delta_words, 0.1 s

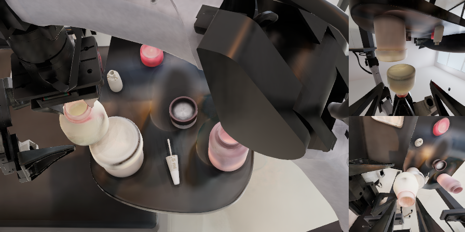R -156 541 266, 2 100 -1, 98 -2 22, 34. L -192 594 265, 93 17 32, -33 1 95, 91. Camera 1328, -4 91 41, 100 5 0

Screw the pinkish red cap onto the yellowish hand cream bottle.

R right 0 tipaway 0 close 3 L right 29 down 6 away 3 cw 6 open 1
